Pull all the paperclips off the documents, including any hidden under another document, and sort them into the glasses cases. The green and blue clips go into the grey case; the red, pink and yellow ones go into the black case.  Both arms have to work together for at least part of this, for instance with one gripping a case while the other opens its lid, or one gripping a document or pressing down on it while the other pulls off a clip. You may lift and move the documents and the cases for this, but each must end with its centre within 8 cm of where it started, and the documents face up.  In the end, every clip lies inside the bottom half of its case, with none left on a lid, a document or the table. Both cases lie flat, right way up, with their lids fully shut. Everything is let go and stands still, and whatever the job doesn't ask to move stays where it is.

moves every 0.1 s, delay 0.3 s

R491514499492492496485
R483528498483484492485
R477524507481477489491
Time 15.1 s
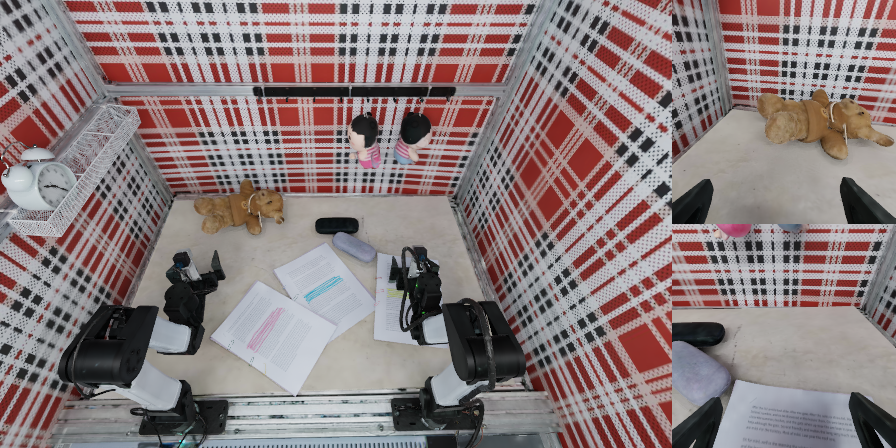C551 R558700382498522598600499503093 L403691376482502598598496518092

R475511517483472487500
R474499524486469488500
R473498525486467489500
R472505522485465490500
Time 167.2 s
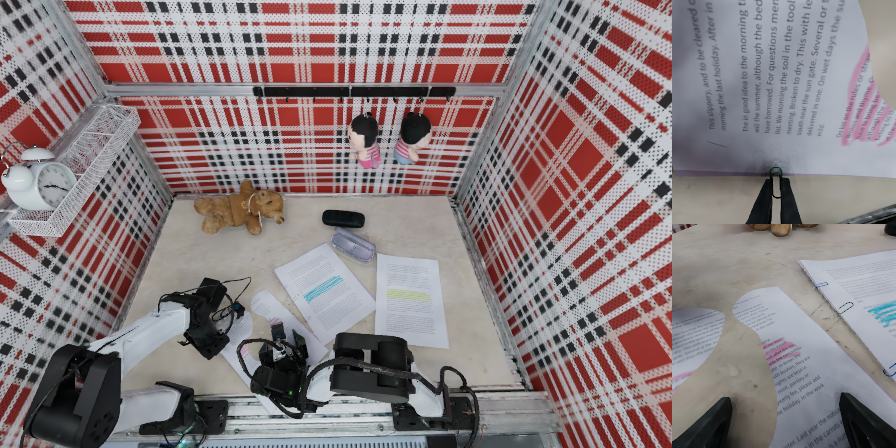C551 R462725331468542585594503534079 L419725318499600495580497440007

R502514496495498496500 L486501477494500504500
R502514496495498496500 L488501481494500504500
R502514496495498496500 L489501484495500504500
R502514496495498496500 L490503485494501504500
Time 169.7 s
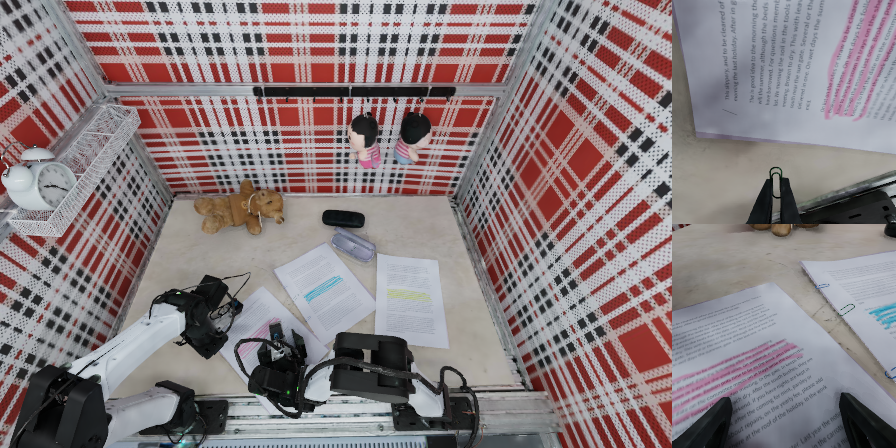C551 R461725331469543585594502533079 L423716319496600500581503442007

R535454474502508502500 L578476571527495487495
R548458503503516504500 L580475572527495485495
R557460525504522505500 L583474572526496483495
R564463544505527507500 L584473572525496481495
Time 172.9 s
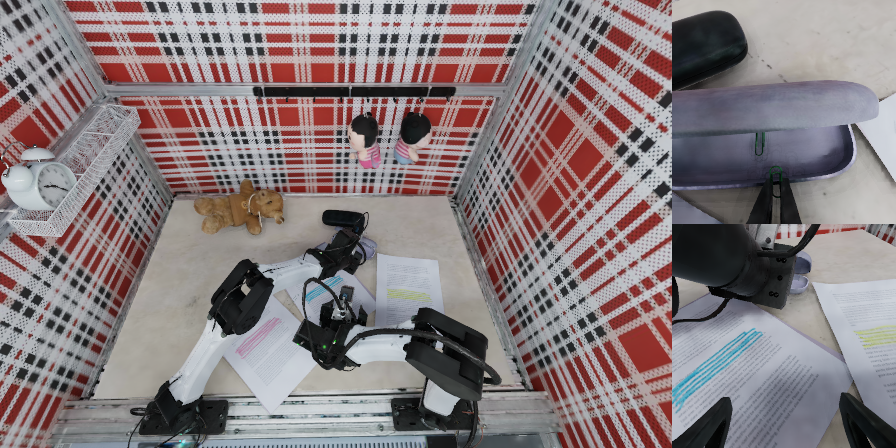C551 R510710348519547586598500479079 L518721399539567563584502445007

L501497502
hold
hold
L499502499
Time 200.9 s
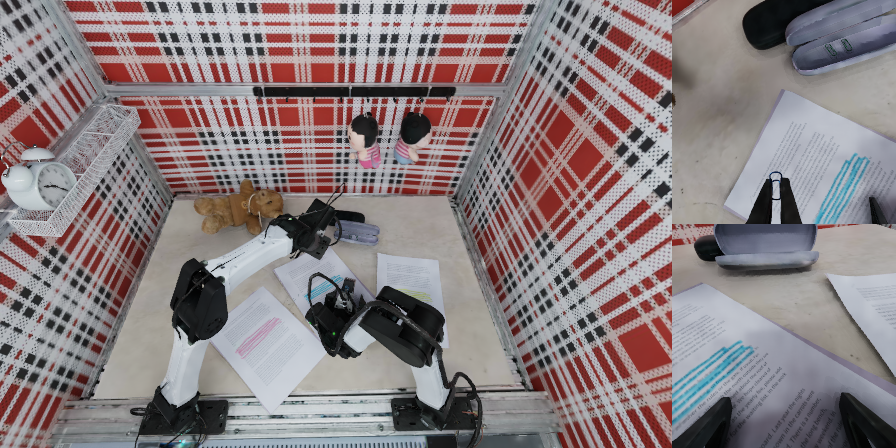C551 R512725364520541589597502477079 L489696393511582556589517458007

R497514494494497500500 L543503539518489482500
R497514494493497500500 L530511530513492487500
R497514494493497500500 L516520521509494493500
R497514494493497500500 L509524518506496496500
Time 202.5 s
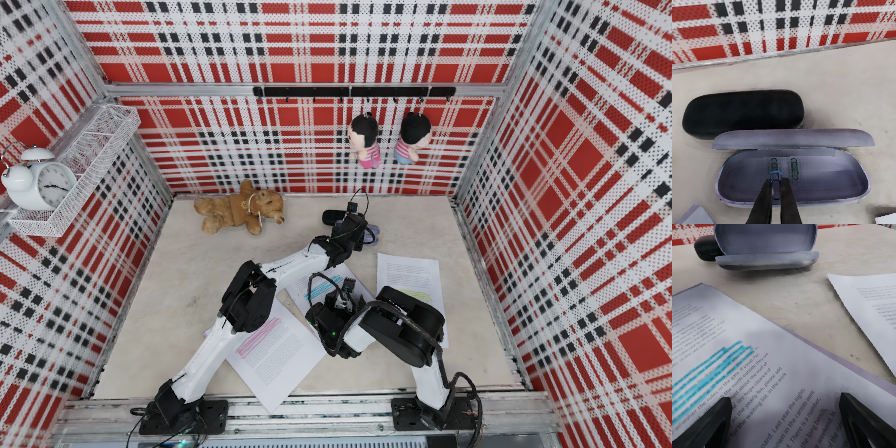C551 R512725364520541589597502477079 L516708414520554581597498477007

R497514494494497500500 L496525504500498503500
R497514494493497500500 L496525505500498503500
R497514494493497500500 L496523503499499503500
R497514494493497500500 L496515502
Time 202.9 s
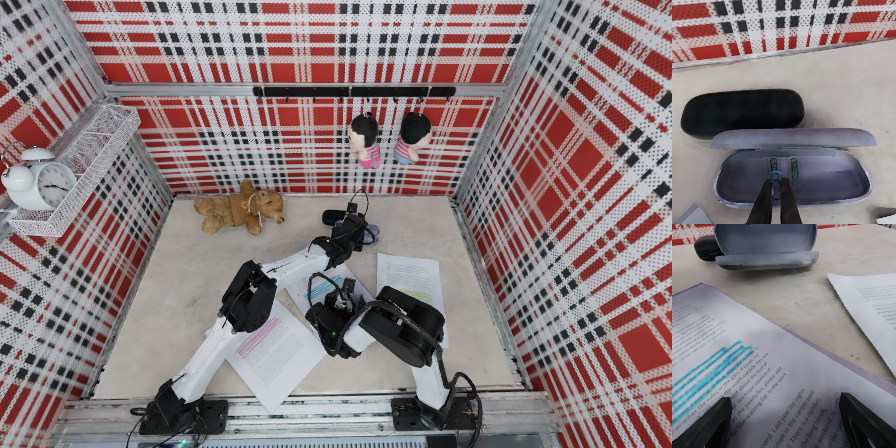C551 R512725364520541589597502477079 L516708414520554582597498478007

R497514494493497500500 L497503502
R497514494493497500500 L499495503
R497514494493497500500 L500495502
R497514494494497500500 L501496500
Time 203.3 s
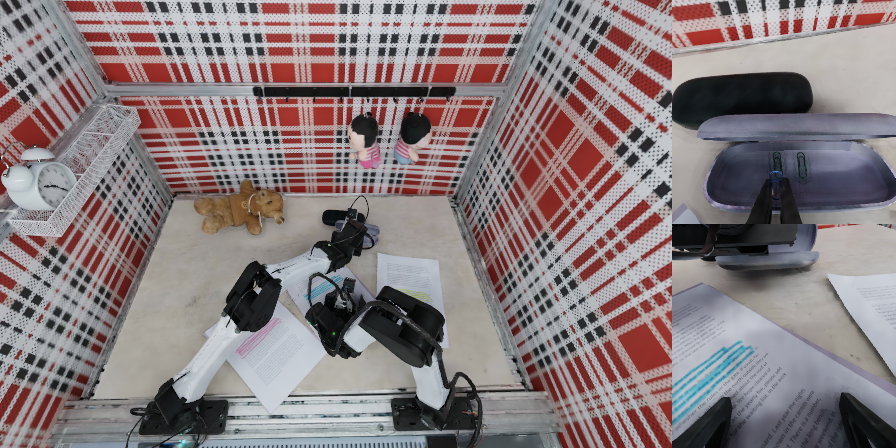C551 R512725364520541589597502477079 L515716414518556581598500479007

R497514494493497500500 L501497500
R497514494493497500500 L501497500
R497514494493497500500 L501497500
R497514494493497500500 L501497500
R498514494493497500500 L501497500
R497514494493497500500 L501497500
R497514494493497500500 L501497500
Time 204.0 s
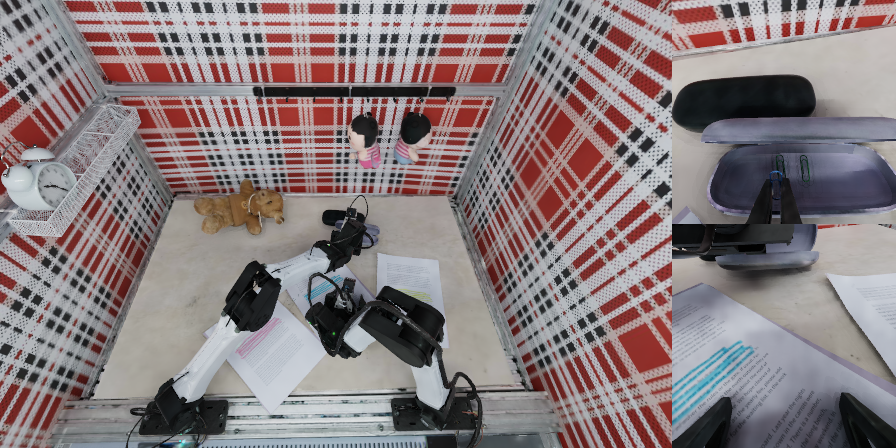C551 R512725364520541589597502477079 L514715415517556581598500479007

R497514494493497500500 L501497500
R497514494494497500500 L501497500
R497514494493497500500 L501497500500500499519
R497514494493497500500 L501497500501500499519
R497514494493497500500 L501495500501500499511
R497514494493497500500 L501494501
R497514494494497500500 L501492500
R497514494493497500500 L501489500
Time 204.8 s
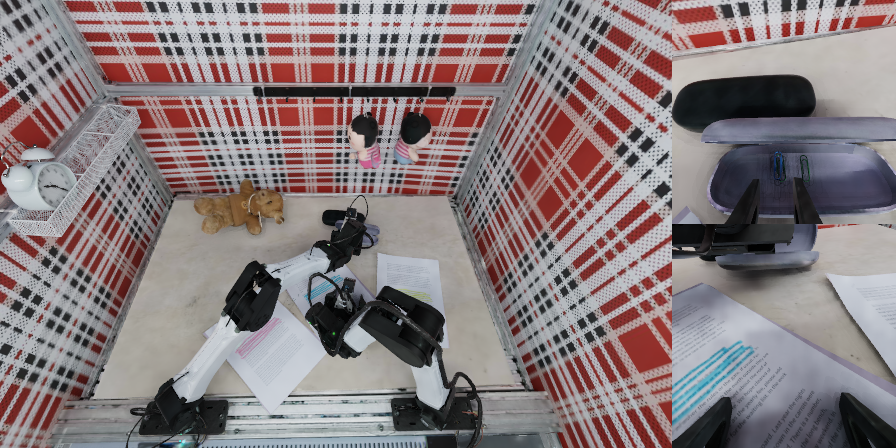C551 R512725364520541589597502477079 L514715415517556581598500479025

R497514494494497500500 L499484498
R497514494494497500500 L498479496
R498514494493497500500 L497472494500500500500
R497514494493497500500 L496466491499500501500
R497514494493497500500 L495459488
R498514494493497500500 L495454487498500501500
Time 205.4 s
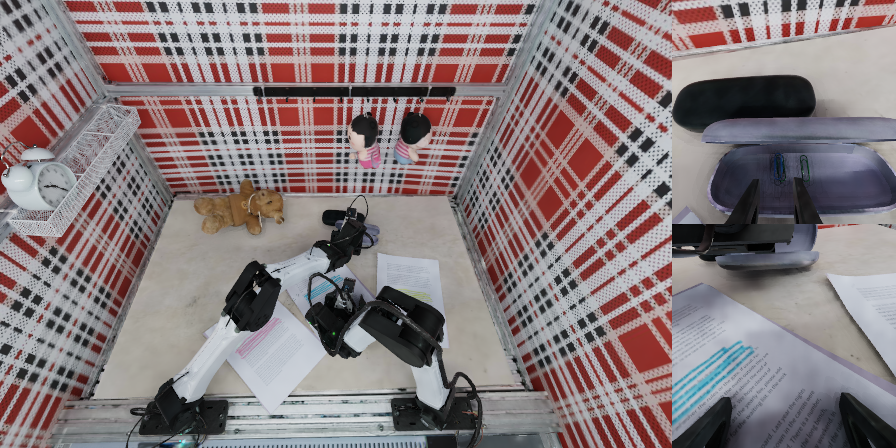C551 R512725364520541589597502477079 L514715415517556581598500479025

R498514494493497500500 L496452485497502502500
R498514494493497500500 L496453483495503503500
R497514494494497500500 L486468469488507507500
R497514494494497500500 L478484455481511510500
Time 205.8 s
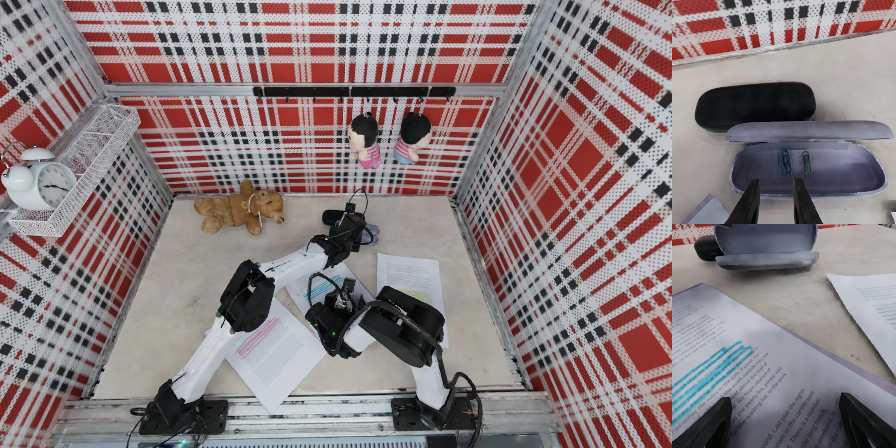C551 R512725364520541589597502477079 L512707413516558580598502479025

R498514494493497500500 L463504438473514514500
R498514494493497500500 L453521427468515517500
R497514494493497500500 L447534421464516518500
R498514494493497500500 L443539422462515517500
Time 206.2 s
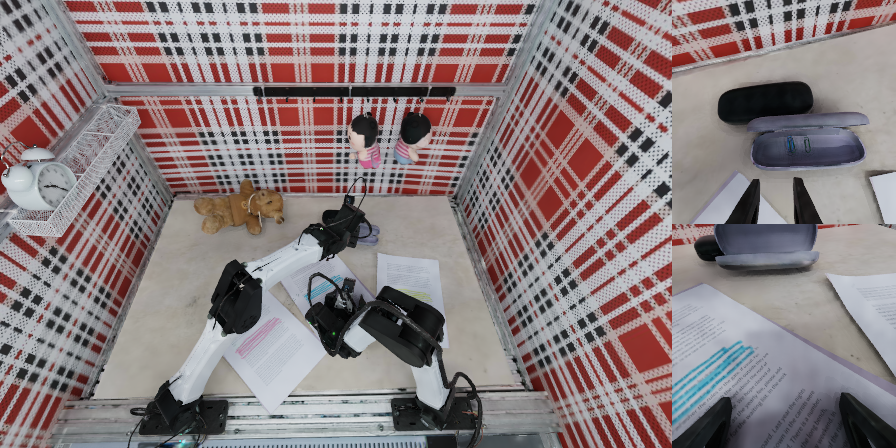C551 R512725364520541589597502477079 L509697406517566574596505474025

R498514494494497500500 L442541423461513515500
R497514494494497500500 L443539424462512513500
R498514494493497500500 L447537428464510510500
R498514494493497500500 L450534432466508509500
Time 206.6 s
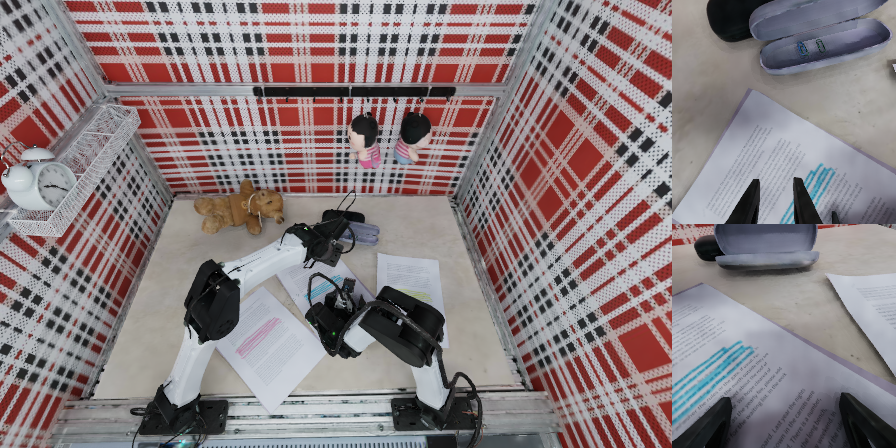C551 R512725364520541589597502477079 L494705385512588547591509459025

R497514494494497500500 L460526446473505506500
R498514494493497500500 L469518457479503505500
R498514494493497500500 L482507470487502502500
R498514494493497500500 L490499478491501500500
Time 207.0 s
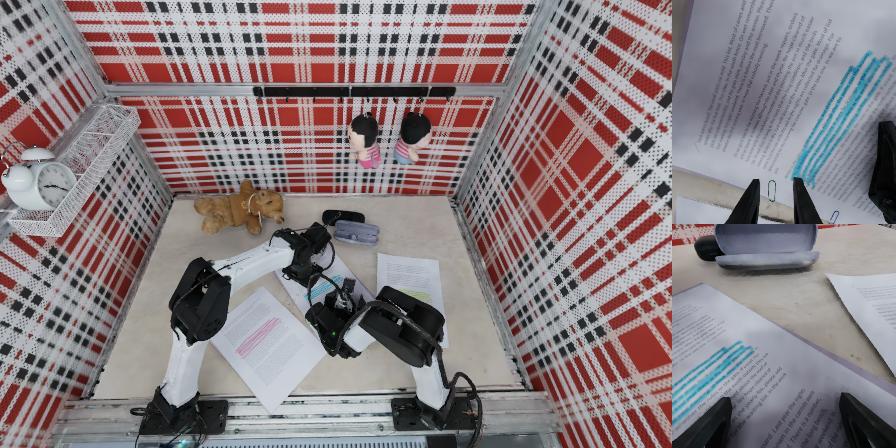C551 R512725364520541589597502477079 L478718368503599515586505450025

R498514494493497500500 L493496483494501500500
R498514494493497500500 L494495486495500500500
R498514494493497500500 L493496486495500500500
R498514494493497500500 L493497486495500501500
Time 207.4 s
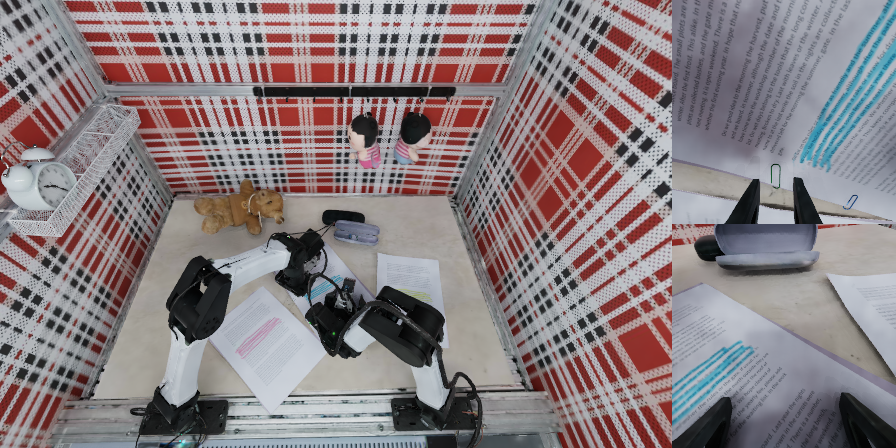C551 R512725364520541589597502477079 L473722362501600505585502448025

R497514494494497500500 L494497488495500501500
R498514494494497500500 L496498492497500501500
R497514494494497500500 L498500495
R498514494493497500500 L498500498
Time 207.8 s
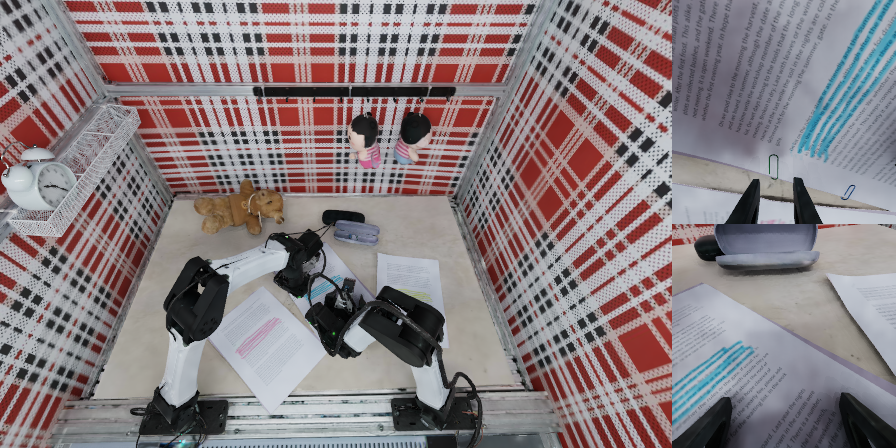C551 R512725364520541589597502477079 L473721360502600503585500448025

R498514494493497500500
R497514494493497500500
R498514494493497500500
R498514494493497500500 L501502503501501499500
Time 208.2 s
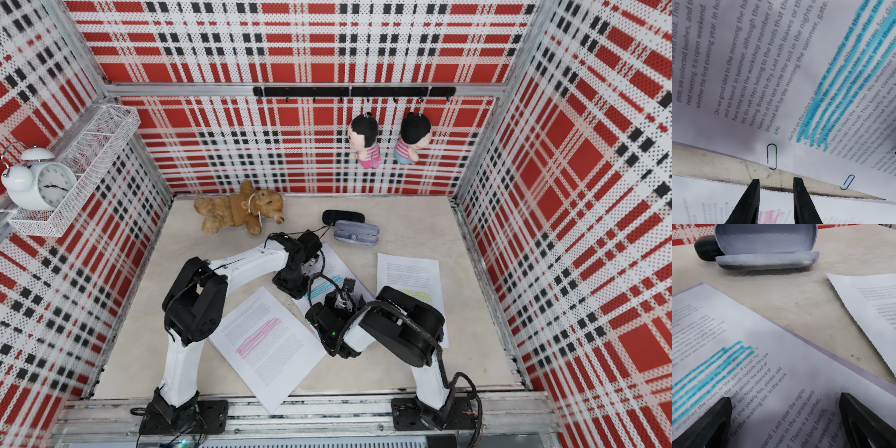C551 R512725364520541589597502477079 L472721359501600501585500448025

R498514494493497500500 L502504505502502498500
R498514494493497500500 L500509505502502498500
R497514494494497500500 L499512505
R497514494494497500500 L500513505502501499500
R498514494493497500500 L501513505
R498514494493497500500 L503512505501501499500
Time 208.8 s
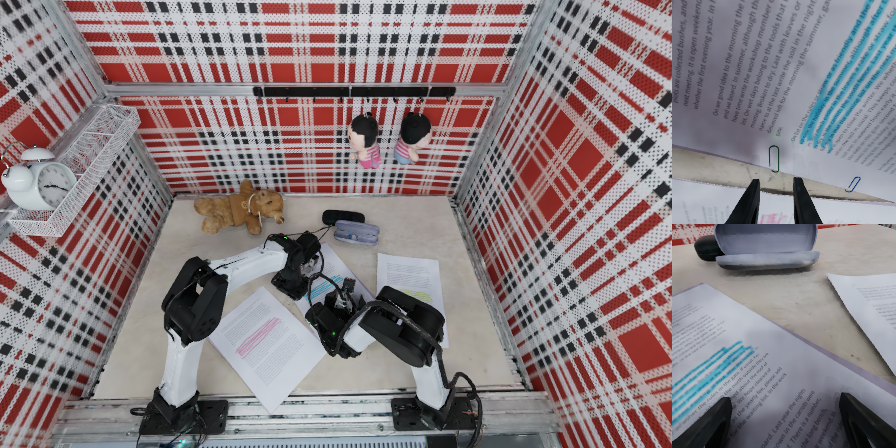C551 R512725364520541589597502477079 L471723358501600500585499447025

R498514494493497500500 L502513503
R498514494494497500500 L502512504
R497514494494497500500 L502513503
R498514494494497500500 L502512502
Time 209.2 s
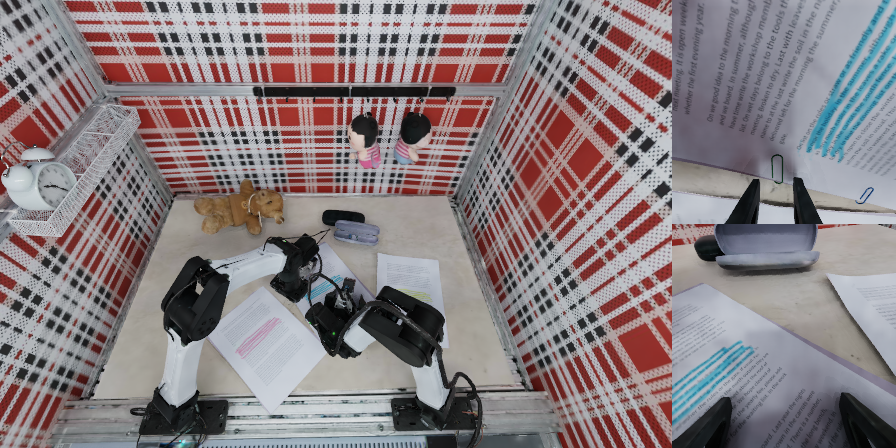C551 R512725364520541589597502477079 L470725359501600501584499446025

R498514494493497500500 L502511502
R498514494493497500500 L501511501
R498514494493497500500 L501510501
R498514494493497500500 L501510501
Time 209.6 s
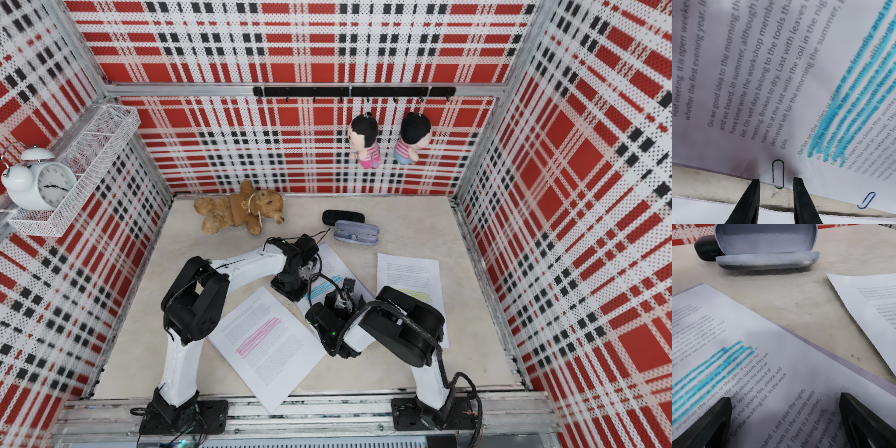C551 R512725364520541589597502477079 L470726359502600502584499446025

R498514494493497500500 L501510501
R498514494494497500500 L500509500
R498514494493497500500 L500507500
R498514494493497500500 L500504500
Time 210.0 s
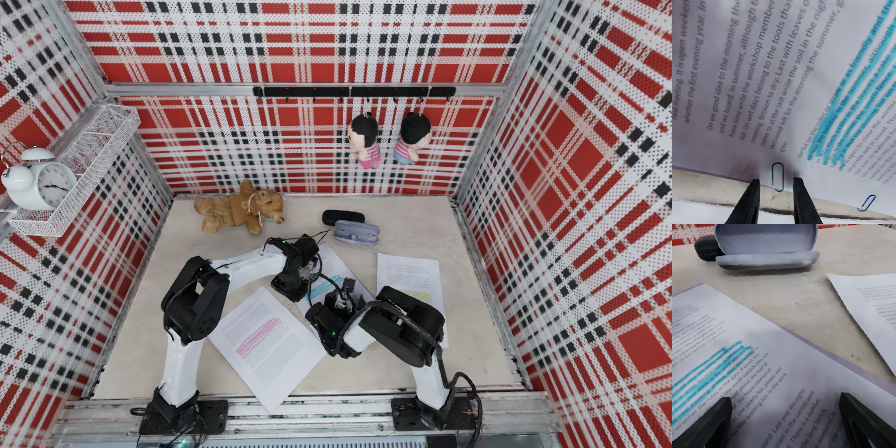C551 R512725364520541589597502477079 L470726359503600502584499446025

R498514494493497500500 L500504500
R498514494494497500500 L500504500
R498514494494497500500 L500504500
R498514494493497500500 L500504500
R498514494493497500500 L500504500
R498514494493497500500 L500504500
R498514494493497500500 L500504500
R498514494493497500500 L500504500
R498514494493497500500 L500504500
R498514494493497500500 L500504500499500501495
R498514494493497500500 L499504499499500501495
R498514494493497500500 L499504499499500501495
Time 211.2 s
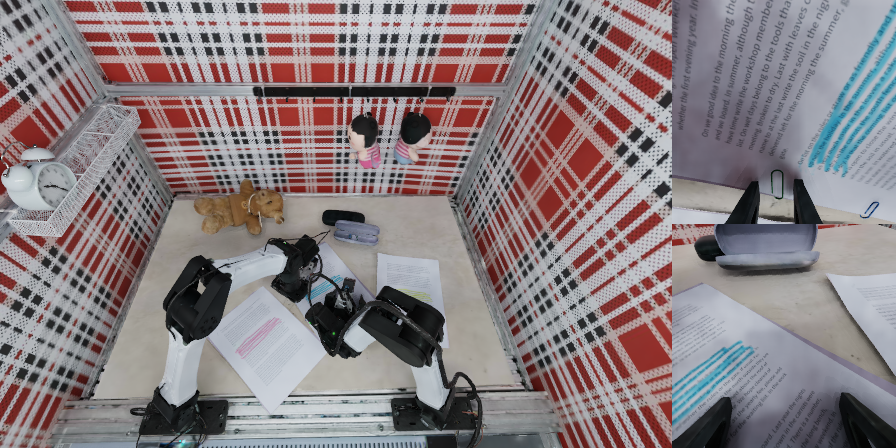C551 R512725364520541589597502477079 L471727359502600502584499446025

R498514494493497500500 L499504498499500501495
R498514494493497500500 L499503498499500501495
R498514494493497500500 L499503498499500501495
R498514494493497500500 L498502497499500501495
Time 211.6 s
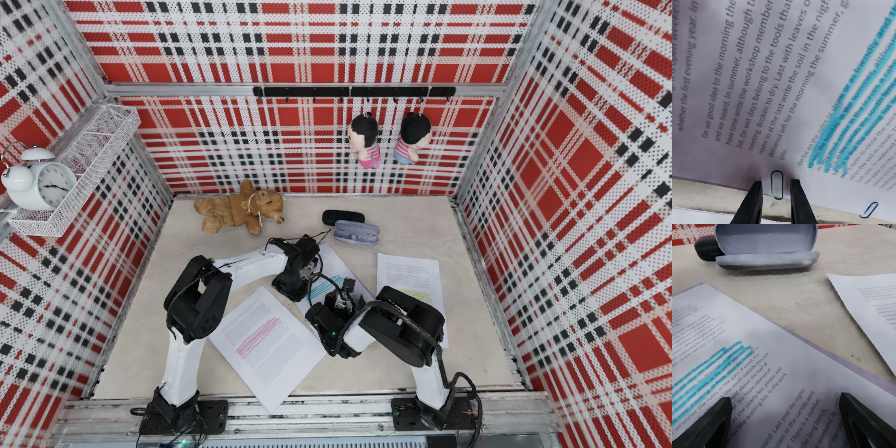C551 R512725364520541589597502477079 L471727360502600501584499446019

R498514494493497500500 L497500497499500501495
R498514494493497500500 L497496496499500502495
R498514494493497500500 L496492495498500502495
R498514494493497500500 L494490493497500502495
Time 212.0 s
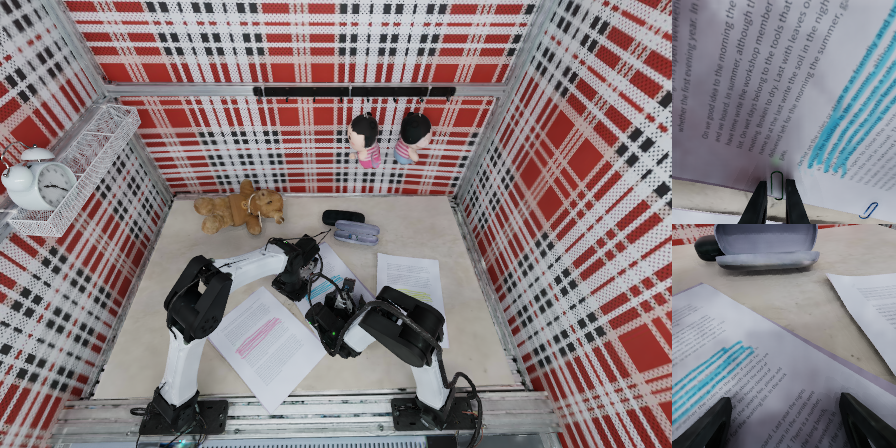C551 R512725364520541589597502477079 L471727360502600501584499446013

R498514494493497500500 L493488491497500503495
R498514494493497500500 L491488489496500504495
R498514494493497500500 L490488487494500505495
R498514494493497500500 L488490486494500506509
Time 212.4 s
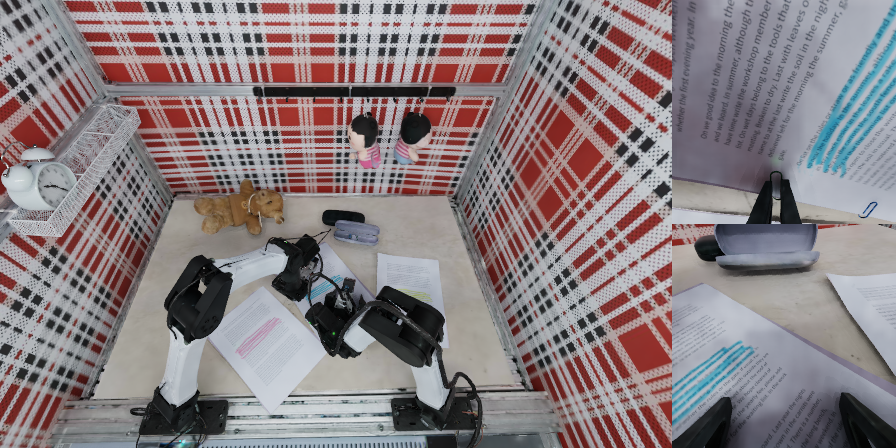C551 R512725364520541589597502477079 L471727360502600501584499446007

R498514494493497500500 L487491484493500506500
R498514494494497500500 L485491481494500506500
R498514494493497500500 L483492478493500506500
R498514494493497500500 L482491477494500506500
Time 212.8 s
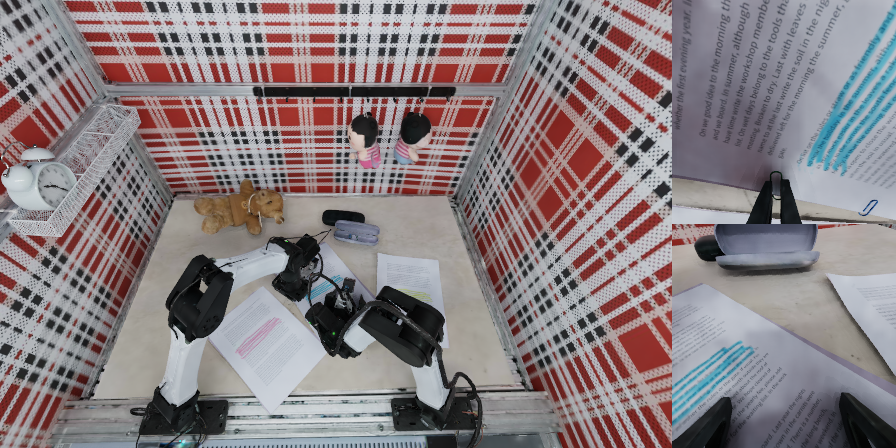C551 R512725364520541589597502477079 L471727359501600499584499446007

R498514494493497500500 L480489475494500506500
R498514494493497500500 L481488476494500506500
R498514494493497500500 L484487480495500505500
R498514494493497500500 L487487484496500504500
R498515494493497500500 L489487486497500503500
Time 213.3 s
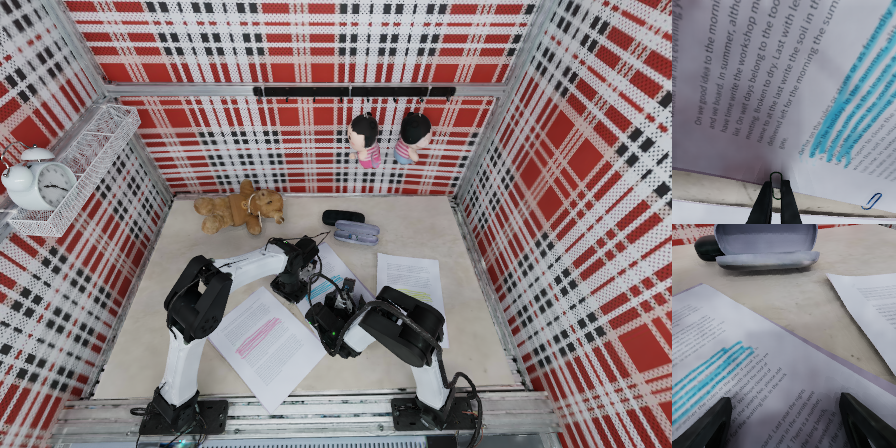C551 R512725364520541589597502477079 L469727357500600497584499446007

R498514494493497500500 L490486487497500503500
R498514494493497500500 L490486488497500503500
R498514494493497500500 L490486488498500503500
R498514494493497500500 L492486491
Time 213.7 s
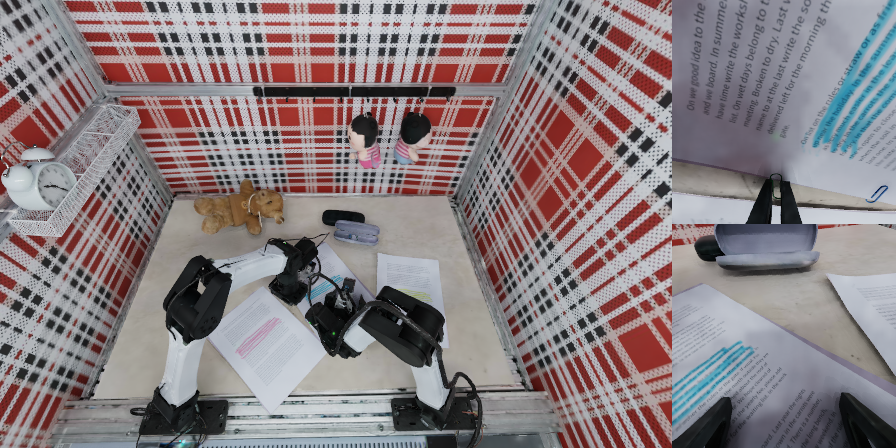C551 R512725364520541589597502477079 L468727356498600495584499446007

R498514494493497500500 L498487498
R498514494493497500500 L503488504503500498500
R498514494494497500500 L505493506503500498500
R498514494494497500500 L505496506503500498500
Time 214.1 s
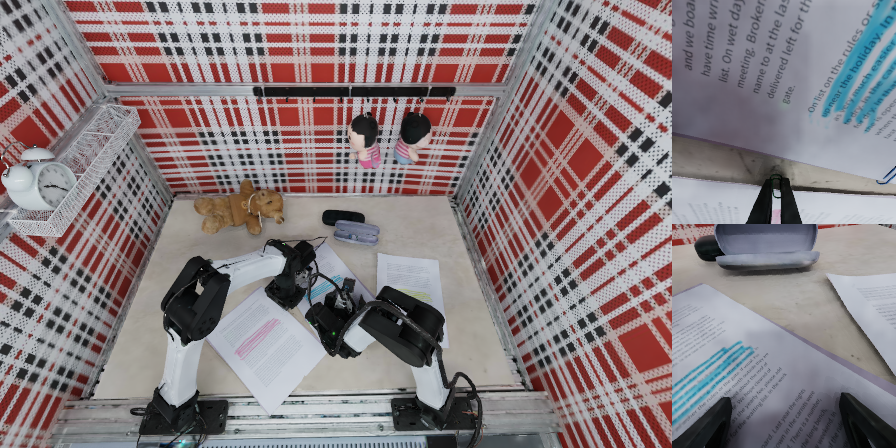C551 R512725364520541589597502477079 L465726351494599490584499446007

R498514494493497500500 L505498506
R498514494493497500500 L504498506
R498514494493497500500 L504498506
R498514494493497500500 L504498505
